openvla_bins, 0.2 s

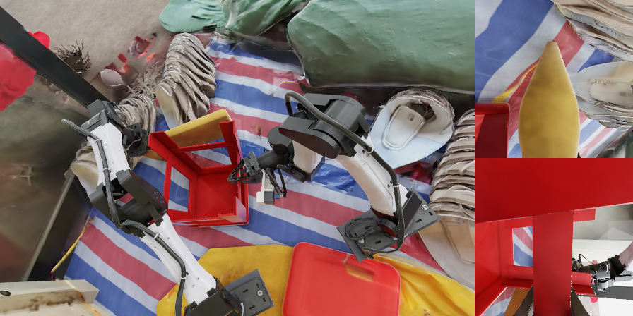R -11 63 756, -88 45 14, -32 -37 -87, 24. L -304 -45 883, 17 12 98, -28 -94 16, 17. Camera 883, -24 -39 -89

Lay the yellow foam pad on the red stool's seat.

128 128 128 128 128 128 0 124 130 113 126 126 107 0
